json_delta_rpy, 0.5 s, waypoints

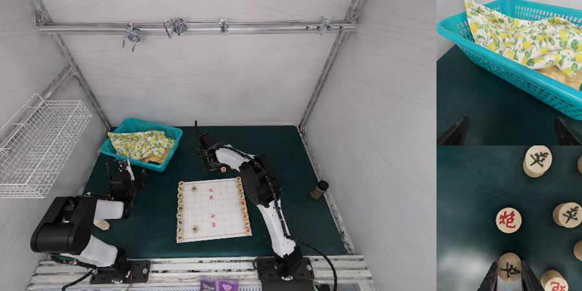R 449 -33 24, 35 9 -93, 26 -96 0, 25. L 376 330 79, 88 21 -42, 24 -97 1, 93. Camera -127 -52 872, 64 -1 -77, -2 -100 0

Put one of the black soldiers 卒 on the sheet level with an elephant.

{"right": {"position": {"x": -31.5, "y": 18.7, "z": 57.9}, "rotation": {"roll": 2.9, "pitch": -3.5, "yaw": -0.4}, "grip": 0.22}, "left": {"position": {"x": 0.1, "y": 0.0, "z": 0.2}, "rotation": {"roll": 0.1, "pitch": 0.0, "yaw": 0.0}}}
